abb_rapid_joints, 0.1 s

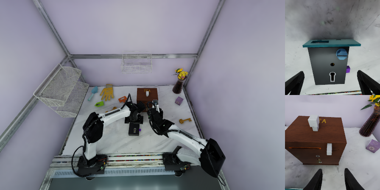R joints 43 67 42 -8 41 20, 316 -156 205, 90 -5 -42, -3 -100 6, 39. L joints -50 116 94 -66 -2 -46, 258 5 87, 5 -2 -100, -7 -100 1, 95. Camera -109 -49 904, 63 -2 -78, -3 -100 0
T_ROB_R: MoveAbsJ [42.9,66.9,41.5,-7.5,41.3,19.6], vmax, fine, tool0;
T_ROB_R: g_MoveTo 38.8;
T_ROB_L: MoveAbsJ [-50.0,115.5,93.6,-65.7,-2.3,-46.2], vmax, fine, tool0;
T_ROB_L: g_MoveTo 94.7;

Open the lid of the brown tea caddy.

T_ROB_R: MoveAbsJ [42.7,67.2,42.5,-3.7,40.7,19.1], vmax, fine, tool0;
T_ROB_R: g_MoveTo 39.9;
T_ROB_L: MoveAbsJ [-49.7,115.7,94.1,-65.8,-3.0,-46.3], vmax, fine, tool0;
T_ROB_L: g_MoveTo 95.4;
